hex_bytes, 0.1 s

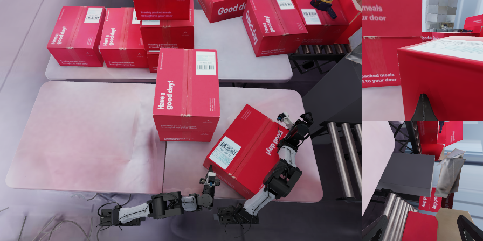R 670 1041 495, 65 19 74, 11 -98 16, 94. L 164 1127 254, 13 -6 99, 99 -2 -13, 0. Camera 1248, 1 91 42, 100 -1 0

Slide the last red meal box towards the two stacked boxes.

7DD7FB7FD7FF7EB8000097FF7F98107ED806801FFF
